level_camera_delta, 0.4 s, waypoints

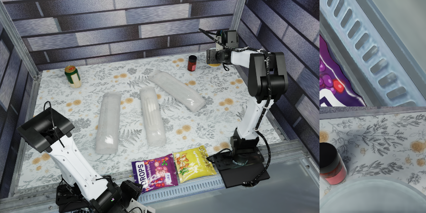R 276 682 905, -8 62 78, 99 0 10, 74. L -80 821 290, 40 75 53, -45 66 -60, 50. Camera 851, 0 76 65, 100 0 0

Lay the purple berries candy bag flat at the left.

R500501499500499500487 L498514502501501501499
